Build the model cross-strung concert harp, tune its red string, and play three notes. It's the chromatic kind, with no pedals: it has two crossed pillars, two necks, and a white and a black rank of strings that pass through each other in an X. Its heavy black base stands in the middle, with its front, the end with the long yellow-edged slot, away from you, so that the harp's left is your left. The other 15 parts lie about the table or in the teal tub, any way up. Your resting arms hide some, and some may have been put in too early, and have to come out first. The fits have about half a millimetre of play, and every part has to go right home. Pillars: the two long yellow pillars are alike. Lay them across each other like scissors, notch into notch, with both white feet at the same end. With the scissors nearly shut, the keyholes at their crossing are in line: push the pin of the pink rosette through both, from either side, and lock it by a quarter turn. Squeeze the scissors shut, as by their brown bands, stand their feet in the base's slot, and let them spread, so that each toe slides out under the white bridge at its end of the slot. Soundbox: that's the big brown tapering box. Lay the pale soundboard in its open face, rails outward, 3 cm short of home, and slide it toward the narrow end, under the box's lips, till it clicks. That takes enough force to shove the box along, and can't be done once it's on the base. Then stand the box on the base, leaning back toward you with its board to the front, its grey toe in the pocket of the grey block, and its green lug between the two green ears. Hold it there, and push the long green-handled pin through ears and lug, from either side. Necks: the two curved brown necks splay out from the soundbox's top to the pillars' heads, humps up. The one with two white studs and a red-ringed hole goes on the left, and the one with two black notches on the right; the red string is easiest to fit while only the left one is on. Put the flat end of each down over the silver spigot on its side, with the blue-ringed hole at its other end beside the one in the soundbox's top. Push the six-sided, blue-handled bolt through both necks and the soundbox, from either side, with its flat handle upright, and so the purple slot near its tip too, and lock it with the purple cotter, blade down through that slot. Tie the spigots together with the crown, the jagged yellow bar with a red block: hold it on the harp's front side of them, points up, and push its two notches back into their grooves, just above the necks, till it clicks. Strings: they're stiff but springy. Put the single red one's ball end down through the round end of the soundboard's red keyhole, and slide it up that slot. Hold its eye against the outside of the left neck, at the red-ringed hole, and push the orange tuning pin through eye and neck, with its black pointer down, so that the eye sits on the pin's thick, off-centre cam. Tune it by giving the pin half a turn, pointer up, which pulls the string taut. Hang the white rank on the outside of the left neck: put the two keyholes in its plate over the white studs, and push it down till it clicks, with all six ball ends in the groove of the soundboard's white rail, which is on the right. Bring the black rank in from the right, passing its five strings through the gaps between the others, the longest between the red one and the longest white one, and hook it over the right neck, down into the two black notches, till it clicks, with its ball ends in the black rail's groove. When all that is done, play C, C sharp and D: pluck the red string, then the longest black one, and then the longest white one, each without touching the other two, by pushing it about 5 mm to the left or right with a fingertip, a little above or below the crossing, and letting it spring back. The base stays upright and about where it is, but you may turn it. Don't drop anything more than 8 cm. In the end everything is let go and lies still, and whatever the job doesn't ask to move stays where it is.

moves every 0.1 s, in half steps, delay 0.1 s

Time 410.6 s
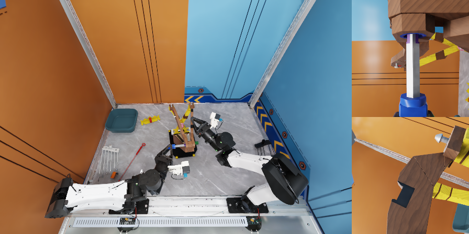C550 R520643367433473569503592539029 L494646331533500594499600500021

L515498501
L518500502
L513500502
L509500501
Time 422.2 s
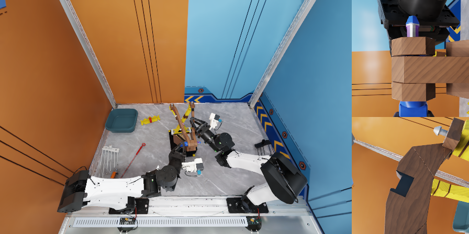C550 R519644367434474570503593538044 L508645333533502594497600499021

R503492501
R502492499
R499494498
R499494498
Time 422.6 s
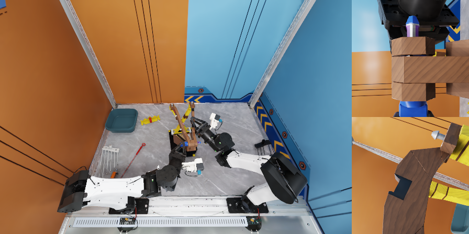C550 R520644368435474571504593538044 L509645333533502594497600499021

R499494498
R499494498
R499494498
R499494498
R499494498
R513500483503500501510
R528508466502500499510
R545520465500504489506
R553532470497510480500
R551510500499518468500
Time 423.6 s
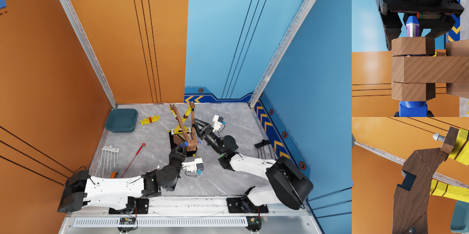C550 R524643364436473572505592539053 L509645333534502594497600499021

R545500524496522459500
R549482535496526453500
R552464538497528450500
R561458522495528446500
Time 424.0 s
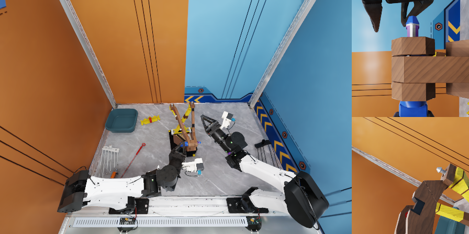C550 R534636366442478578523588541053 L509645333534502594497600499021

R568466511493528445500
R575476496490528442500
R579480484488528443500
R577494476484526444500
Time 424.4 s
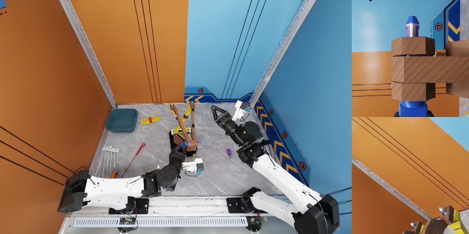C550 R546621367451485586547578541053 L509645333534502594497600499021

R573502473481524447500
R548524485479516459500
R534552505471512462500
R525572521465510464500
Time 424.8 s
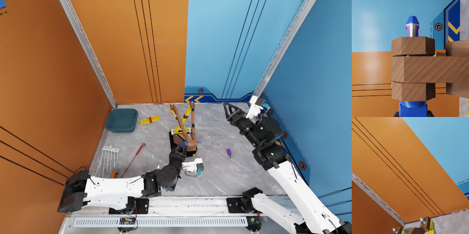C550 R557613362459494591566567534053 L509645333534502594497600499021

R520594537458510462500
R513604546455508463500
R505592538462504471500
R509596535461504474500
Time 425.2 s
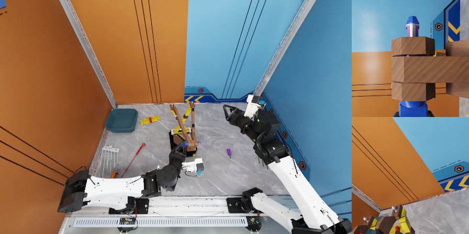C550 R560622366464515592578559520053 L509645333534502594497600499021

R514596531461504474500
R511574526468502477500
R513582525466502476500
R516590522461502476500
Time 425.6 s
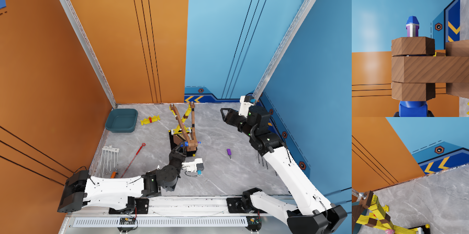C550 R562633371468532589584553511053 L509645333534502594497600499021

R515572518467502480500
R518582515464500477500
R521590511459500476500
R515574507467500480500
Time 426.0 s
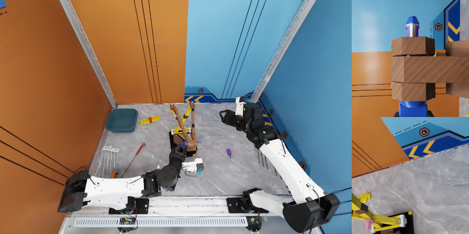C550 R564643374473550583590544503053 L509645333534502594497600499021

R518586504461500480500
R523594498456498478500
R529602498451498475500
R531610493445496473500
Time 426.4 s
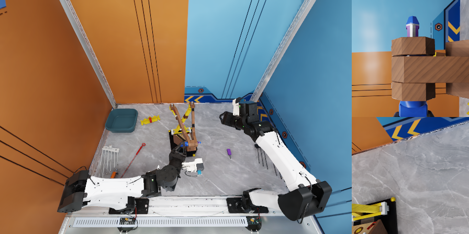C550 R567653376479565573594535496053 L509645333534502594497600499021

R531612480444494474500
R533608473442494474500
R536604465441492477500
R536602459439492478500
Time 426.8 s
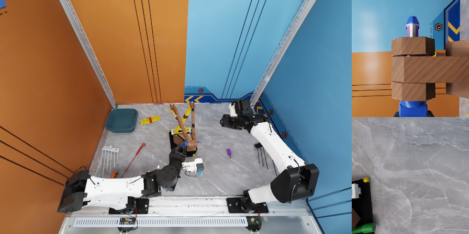C550 R572667377486582556597522492053 L509645333534502594497600499021

R537598450437490480500
R535594445436490481500
R535588438434490483500
R536582434433490486500
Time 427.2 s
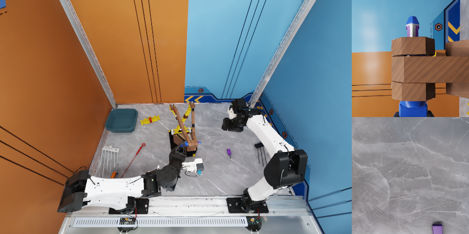C550 R576677375492592537599512492053 L509645333534502594497600499021

R526564437447492489500
R524554436448492491500
R519548436450492493500
R520546439451494494500
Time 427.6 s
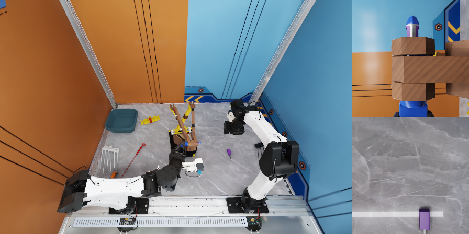C550 R581685371497599516600504495053 L509645333534502594497600499021

R516542445457496494500
R514536444458496496500
R513530448461496497500
R513530448461496497500
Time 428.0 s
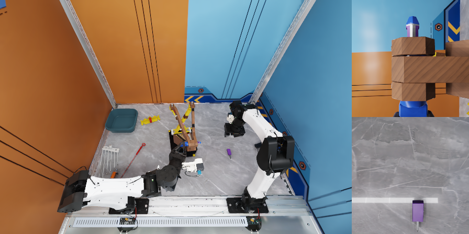C550 R583689368498600504600502497053 L509645333534502594497600499021

R514532446461498497500
R509528448465498498500
R510526452465498498500
R511526454465500498500
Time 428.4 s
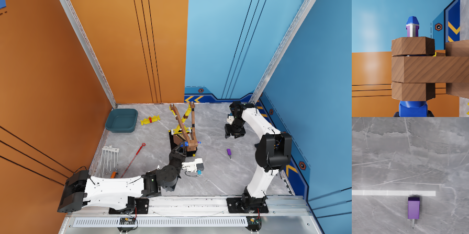C550 R584691367499600498600501499053 L509645333534502594497600499021

R510526456465500498500
R507524455468500499500
R504518454472500500500
R503514456474500499500
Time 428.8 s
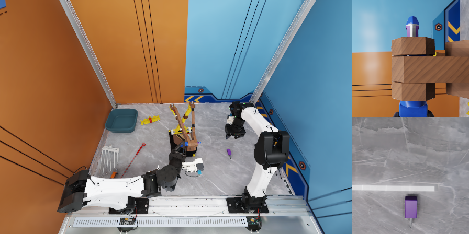C550 R585692367500600494600500499053 L509645333534502594497600499021

R503514456474502499500
R503514456474502499500
R503512461477502500500
R501508468483502500500
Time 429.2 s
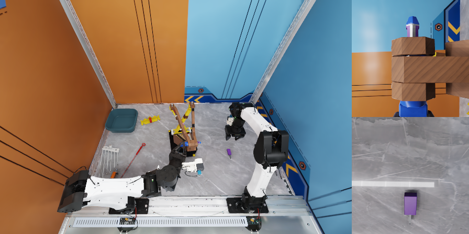C550 R585693365500599489600500499053 L509645333534502594497600499021

R500502477489502500500
R499500485494500500500
R498500490
R498500494
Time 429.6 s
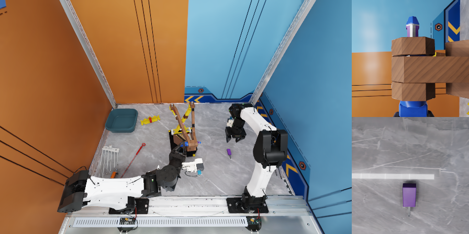C550 R586694362500599483600500499053 L509645333534502594497600499021

hold
hold
hold
R499522504504500499500
R499544509506498500500
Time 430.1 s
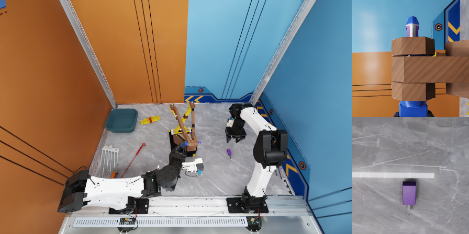C550 R586694362500598483600500499053 L509645333534502594497600499021

R499560504506498500500
R498564505509498501500
R498556507509498501500
R498548507508498499500
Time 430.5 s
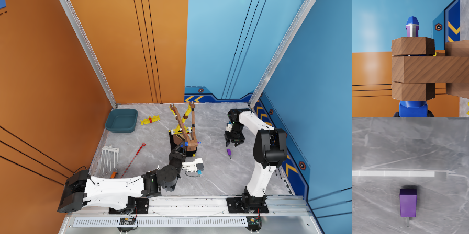C550 R586703359500598480600499499053 L509645333534502594497600499021

R498536511509498501500
R498530511509498501500
R498528511506498500500
R497528510506498500500
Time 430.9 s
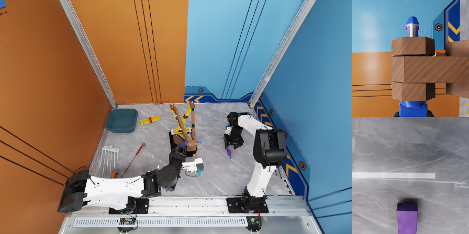C550 R586708358500598481600500499053 L509645333534502594497600499021

R499528509506498500500
R499530504
R500526506
R498524507
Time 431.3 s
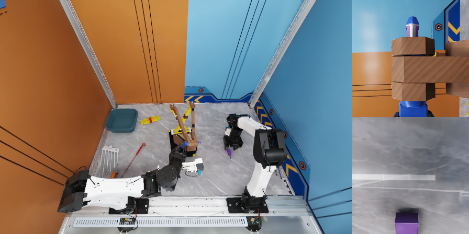C550 R586711358500598482600500499053 L509645333534502594497600499021

R499524504502498499500
R498526501
R500520500
R499516503
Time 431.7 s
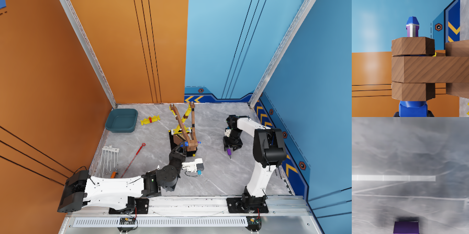C550 R586714357500598482600500499053 L509645333534502594497600499021

R499510504
R500508506
R499508504
R499508504
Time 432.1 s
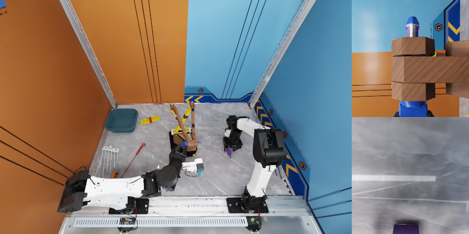C550 R586714357500598483600500499053 L509645333534502594497600499021

R501508502
R501508502
hold
hold
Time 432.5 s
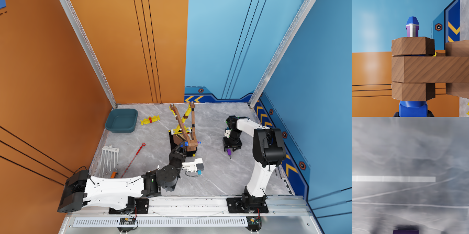C550 R586715358500599483600499499053 L509645333534502594497600499021

hold
hold
R500498500500498500460
R500498500500498500460
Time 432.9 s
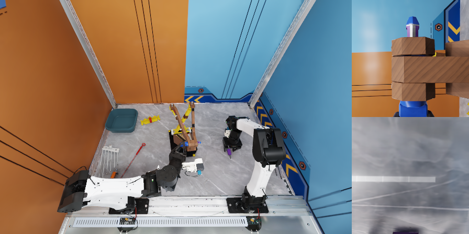C550 R586715358500599483600499499045 L509645333534502594497600499021

R500498500498500501465
R500498500498500501481
R500498500500500500482
R500498500500500500482
